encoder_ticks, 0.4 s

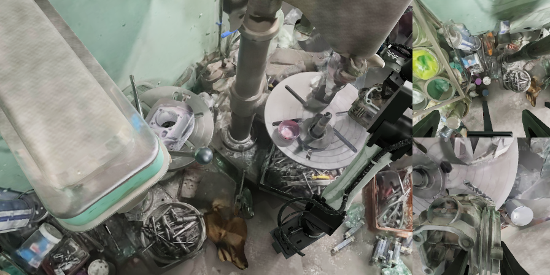R joints -65 119 115 -87 -9 -83, 186 -654 130, 13 9 -99, 30 -95 -5, 33. L joints 13 77 98 -84 6 11, 272 356 284, 46 0 -89, 1 -100 1, 94. Camera -11 18 947, 36 -20 -91, -49 -87 0
1303,3405,3356,1053,1946,1103,33,2198,2921,3161,1089,2119,2176,94

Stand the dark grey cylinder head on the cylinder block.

1300,3382,3370,1010,1946,1095,0,2198,2921,3161,1089,2119,2176,94
